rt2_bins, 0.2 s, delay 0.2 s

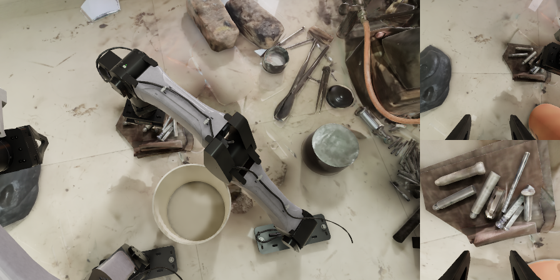R 363 117 100, -1 8 -100, -33 -94 -7, 46. L 264 312 311, 49 -5 -87, 1 -100 6, 45. Camera 41 11 787, 33 -7 -94, -20 -98 0

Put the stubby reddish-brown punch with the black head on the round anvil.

0 128 128 128 128 128 127 126 128 128 128 128 127 129 127
